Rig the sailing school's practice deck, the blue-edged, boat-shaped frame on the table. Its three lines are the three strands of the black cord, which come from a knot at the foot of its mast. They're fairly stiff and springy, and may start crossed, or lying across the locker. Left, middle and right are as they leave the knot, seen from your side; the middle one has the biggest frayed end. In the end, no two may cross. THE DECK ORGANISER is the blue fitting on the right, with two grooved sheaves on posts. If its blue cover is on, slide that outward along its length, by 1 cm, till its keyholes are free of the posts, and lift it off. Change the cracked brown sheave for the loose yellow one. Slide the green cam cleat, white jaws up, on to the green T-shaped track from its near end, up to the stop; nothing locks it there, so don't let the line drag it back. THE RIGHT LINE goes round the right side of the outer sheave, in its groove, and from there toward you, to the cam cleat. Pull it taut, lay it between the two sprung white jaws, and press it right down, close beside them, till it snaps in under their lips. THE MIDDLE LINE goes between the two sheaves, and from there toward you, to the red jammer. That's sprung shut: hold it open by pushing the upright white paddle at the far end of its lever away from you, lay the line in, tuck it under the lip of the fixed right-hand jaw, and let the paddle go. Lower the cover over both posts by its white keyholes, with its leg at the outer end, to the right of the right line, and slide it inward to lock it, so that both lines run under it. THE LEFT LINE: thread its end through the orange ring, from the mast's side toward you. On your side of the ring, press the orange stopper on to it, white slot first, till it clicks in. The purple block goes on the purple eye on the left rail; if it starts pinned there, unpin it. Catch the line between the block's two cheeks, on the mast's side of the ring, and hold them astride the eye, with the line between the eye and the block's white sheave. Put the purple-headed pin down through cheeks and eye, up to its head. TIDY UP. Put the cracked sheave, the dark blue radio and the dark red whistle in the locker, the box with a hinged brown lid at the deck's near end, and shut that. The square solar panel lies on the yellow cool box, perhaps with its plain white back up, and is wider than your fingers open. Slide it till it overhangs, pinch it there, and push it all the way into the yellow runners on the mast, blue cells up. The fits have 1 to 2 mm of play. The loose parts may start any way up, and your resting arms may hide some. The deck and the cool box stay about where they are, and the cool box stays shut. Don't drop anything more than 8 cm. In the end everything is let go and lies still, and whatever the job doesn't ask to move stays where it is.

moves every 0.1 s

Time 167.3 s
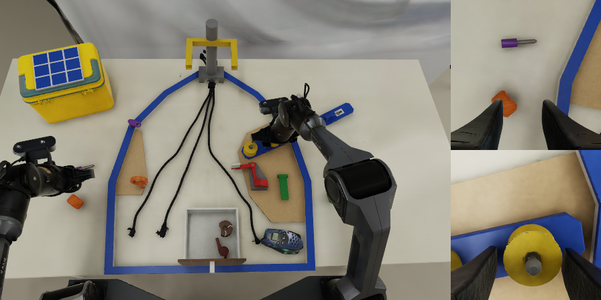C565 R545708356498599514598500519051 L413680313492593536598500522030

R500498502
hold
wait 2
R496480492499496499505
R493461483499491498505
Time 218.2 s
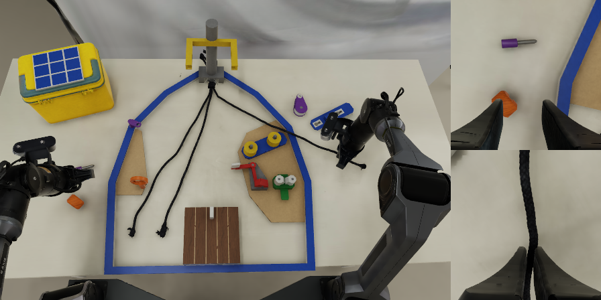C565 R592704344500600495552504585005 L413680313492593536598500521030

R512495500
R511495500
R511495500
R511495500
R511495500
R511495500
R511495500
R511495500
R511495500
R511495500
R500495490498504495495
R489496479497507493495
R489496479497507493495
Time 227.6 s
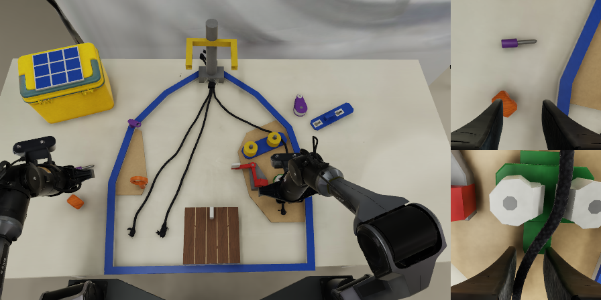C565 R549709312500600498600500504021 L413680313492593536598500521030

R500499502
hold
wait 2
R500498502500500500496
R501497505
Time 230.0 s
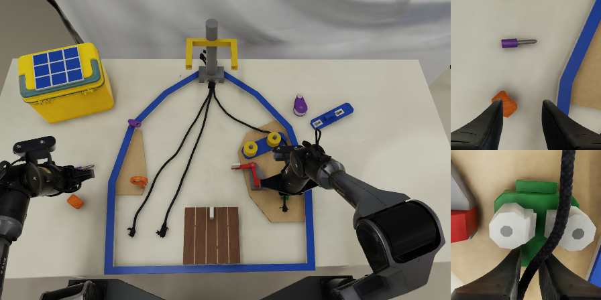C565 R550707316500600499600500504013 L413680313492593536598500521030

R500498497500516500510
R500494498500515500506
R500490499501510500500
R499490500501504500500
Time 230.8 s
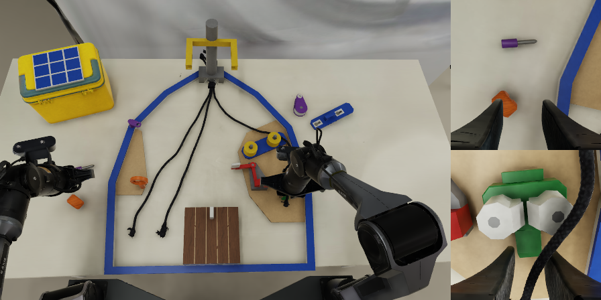C565 R550706315501600497600499490023 L413680313492593536598500521030

R498495504503501501500
R498496503
R498497503
R498499502
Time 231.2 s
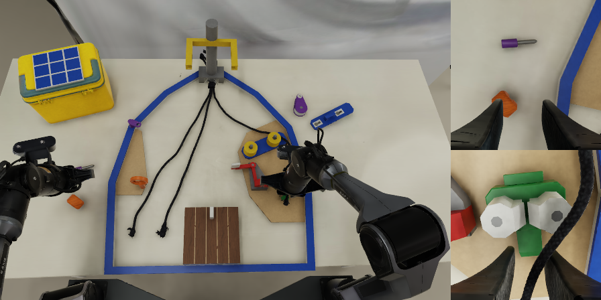C565 R550705315500600498599500489023 L413680313492593536598500521030

hold
hold
R508500501500499500508
R518500502500499500508
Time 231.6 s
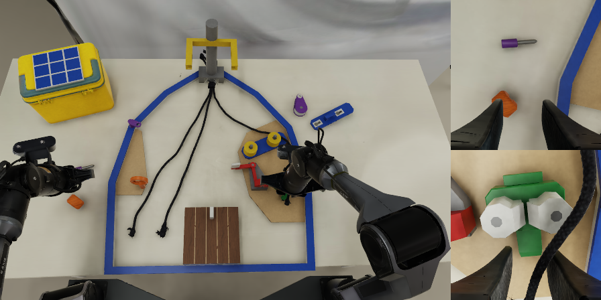C565 R551705315500600498599500489029 L413680313492593536598500521030

R526500503500500500513
R529500501500500500509
R527499501499495500509
R523497502499491499505
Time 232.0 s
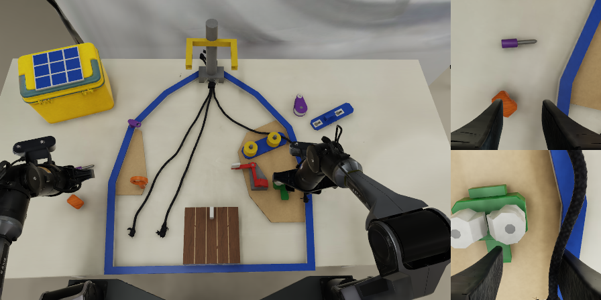C565 R558704317499600499599501489042 L413680313492593536598500521030

R515498500499492499500
R512494502499488500500
R513491504499483499500
R514488505499479499506
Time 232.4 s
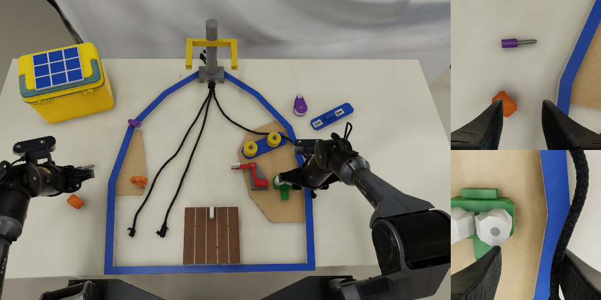C565 R562702319499600500600501504045 L413680313492593536598500521030

R514486506499478499506
R511490503499484499500
R507495500499491499500
R505499498499496499500
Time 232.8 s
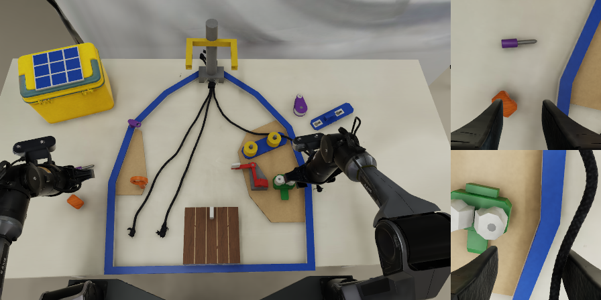C565 R564699321499600500598501519049 L413680313492593536598500521030

R504500498
R504500498
R504500498
R504500498
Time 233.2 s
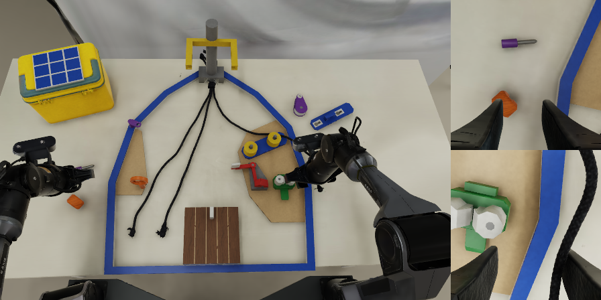C565 R564699321499600500598501520049 L413680313492593536598500521030

R503500498
hold
hold
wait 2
R509501507499492500500
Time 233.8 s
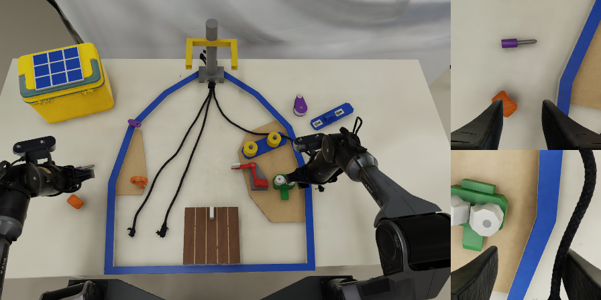C565 R565699321500600499598501521049 L413680313492593536598500521030

R519501515499483500500
R526502521499477500505
R528504523499475500505
R526504524499474500505
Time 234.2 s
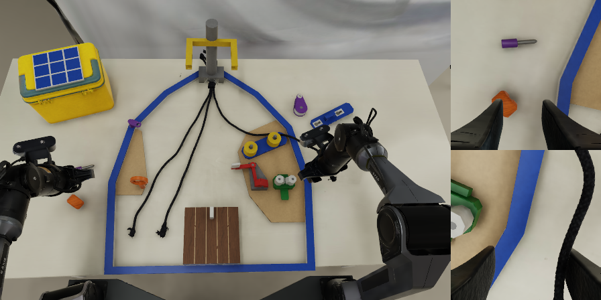C565 R573698328499600499590501543055 L413680313492593536598500521030

R524505524499474500500
R515504516499482500500
R513505515499483500500
R511505515499484500500
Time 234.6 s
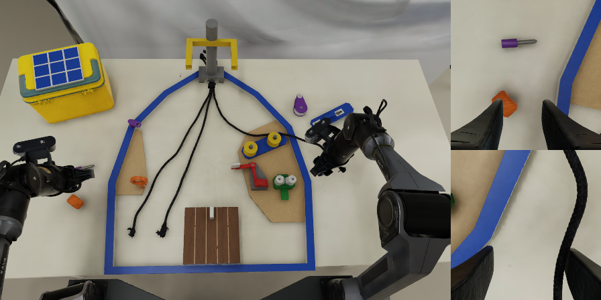C565 R578699334499600500578501562056 L413680313492593536598500521030

R512505517499484500500
R508504511499489500500
R506504509498491500500
R506504508498492500500
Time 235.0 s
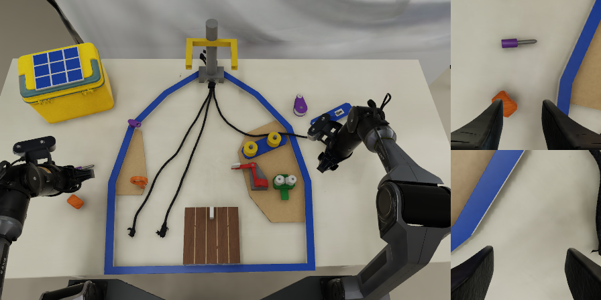C565 R581699338499600500570501571056 L413680313492593536598500521030

R506505508498492500500
R506505508499493501500
R505505507499493501500
R505504507499493501500
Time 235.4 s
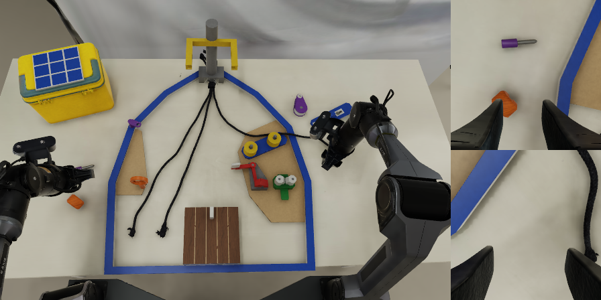C565 R583699341499600499564501577056 L413680313492593536598500521030

R504504507499494501500
R502504505499496500500
R500504503
R499505501
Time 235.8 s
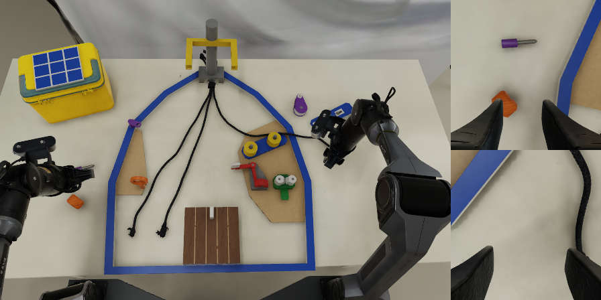C565 R584699342499600499559501580056 L413680313492593536598500521030

R499505500
R499505500
R499504500
R499503500
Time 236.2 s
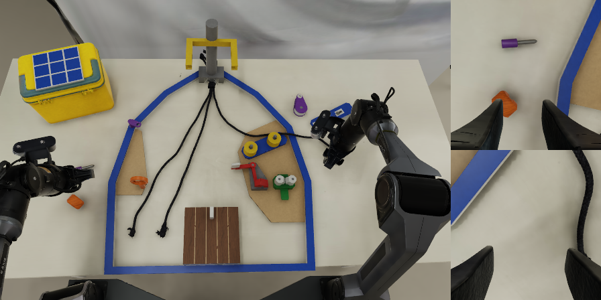C565 R584700342499600498559502580056 L413680313492593536598500521030

R499502501
hold
hold
hold
hold
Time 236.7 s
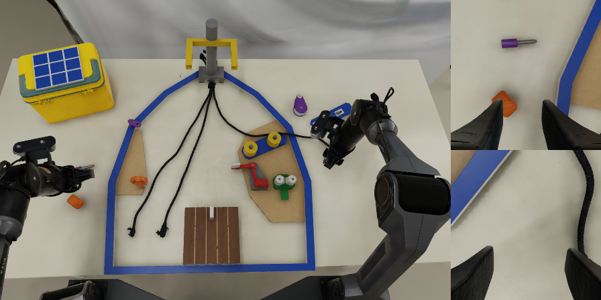C565 R584700342499600498559502580056 L413680313492593536598500521030

R502504514500499500486
R505508528500498501486
R505508526500498501493
R505509523499499500484
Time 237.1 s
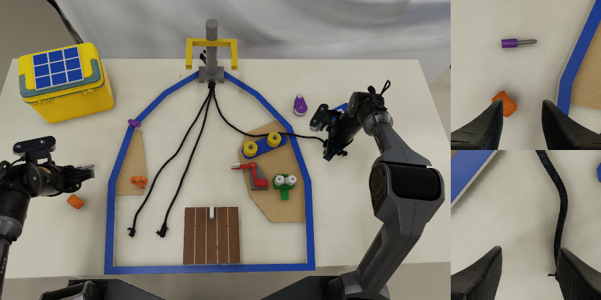C565 R585703350499600499557501582039 L413680313492593536598500521030

R505509520499499500484
R505509520499499500492
R503507514
R503508508
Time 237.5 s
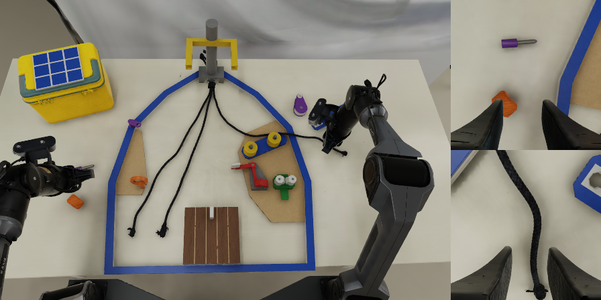C565 R585706356499600498556502583028 L413680313492593536598500521030

R502510503
R501510502
R501509502
R501509502
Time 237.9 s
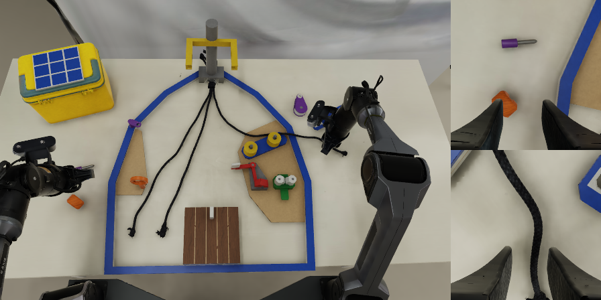C565 R586709356499600496556504583028 L413680313492593536598500521030

R501509502
R501510502
R501509501
R501507500
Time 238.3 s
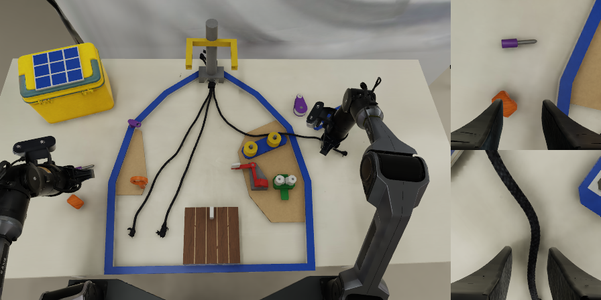C565 R586711357499600496556504583028 L413680313492593536598500521030

R501504500
R500503500
R501503500
R501503500
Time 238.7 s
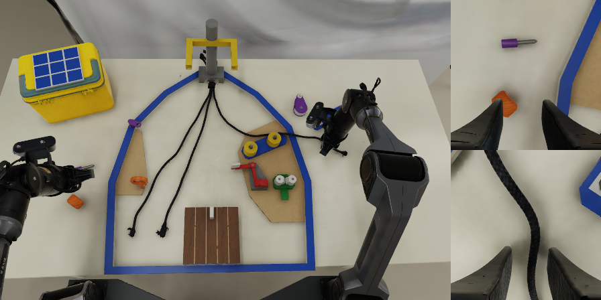C565 R586711357499600496556503583028 L413680313492593536598500521030

R500502500
hold
hold
hold
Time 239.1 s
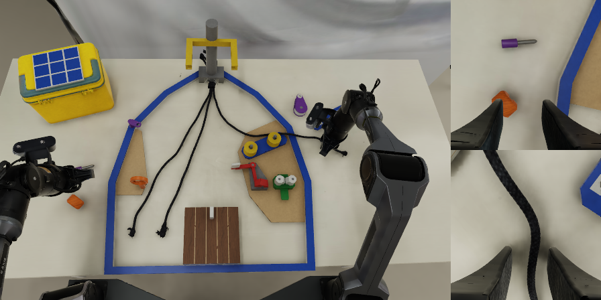C565 R586712357499600497556503583028 L413680313492593536598500521030

hold
R500500500
R500501500
R500501500500500500472
R500501500500500500472
R500501500500500501486
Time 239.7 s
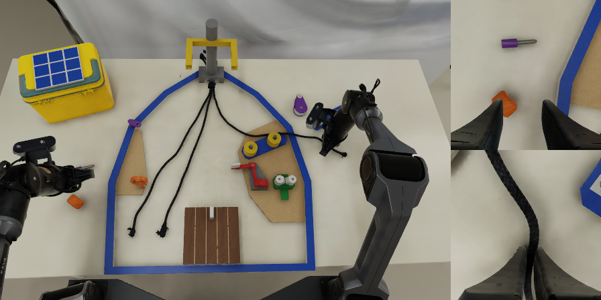C565 R586712357499600497556503583006 L413680313492593536598500521030

R500500500500500500495
R500500500500500500495
R501500500500500500495
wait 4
R503491494
R506482489
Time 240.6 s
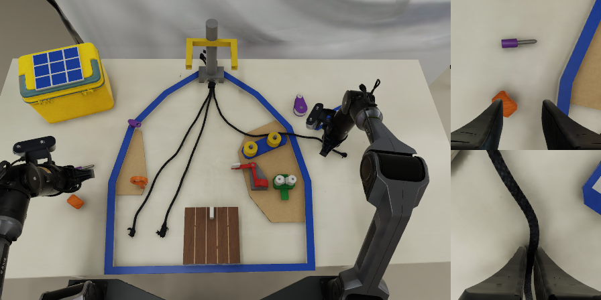C565 R586712356499600497556503583005 L413680313492593536598500521030

R510479478497500495495
R513477472495499491495
R513480465492498488495
R511483462490498487495
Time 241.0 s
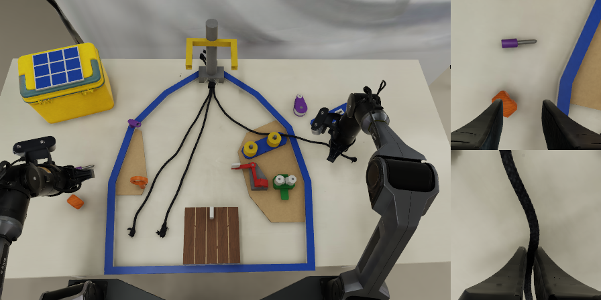C565 R589707350506600494555502584005 L413680313492593536598500521030

R499487460491502489495
R490490459493507491495
R481492459495512494495
R476493460496514495495
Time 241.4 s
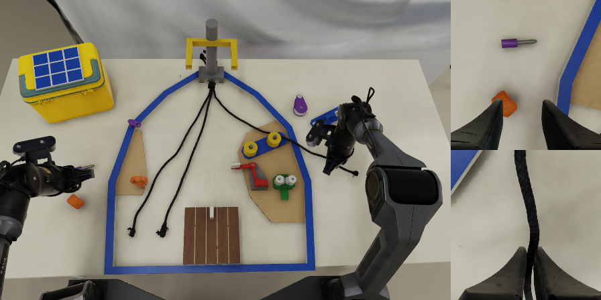C565 R586705336514598485561503579005 L413680313492593536598500521030

R482494472497511496495
R480492474498513497495
R476491472498516498495
R480491476498513499495
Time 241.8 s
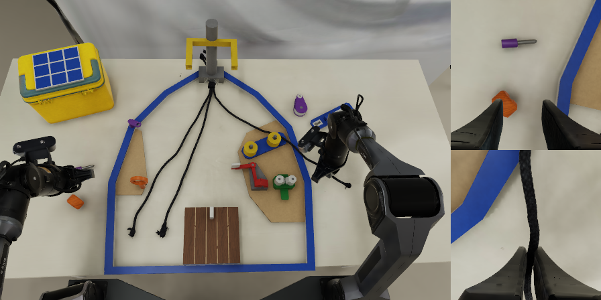C565 R580703329515597483572501569005 L413680313492593536598500521030

R476491475498516500495
R473490474499519501495
R467488472499523502495
R464488473499524502495
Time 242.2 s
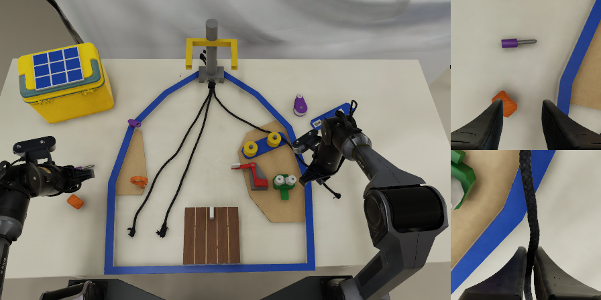C565 R572701323511598482585500553005 L413680313492593536598500521030

R462489476499525502495
R461490478499525501495
R472492483499517501495
R474493485498515501495
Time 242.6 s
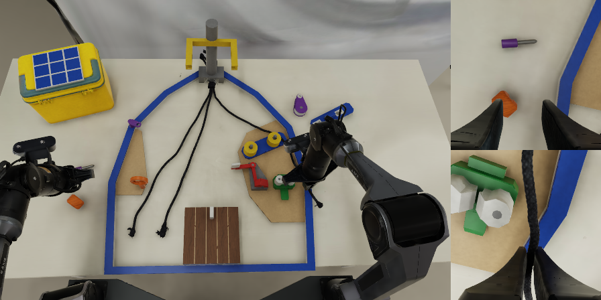C565 R563699319507598482595500533006 L413680313492593536598500521030

R475494486498514501495
R475495487498515501495
R481495488498510501495
R484495489498508501495
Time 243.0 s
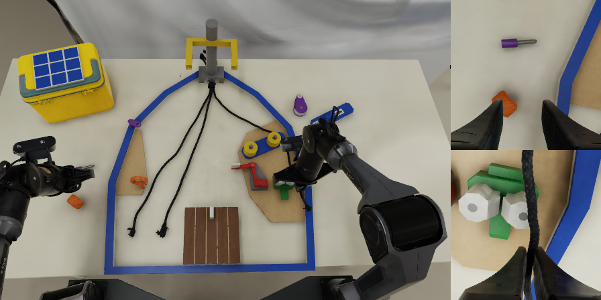C565 R558699317504598482598500518006 L413680313492593536598500521030

R485495490498507501495
R484496491498508500495
R485496491498507500495
R486496492498506501495
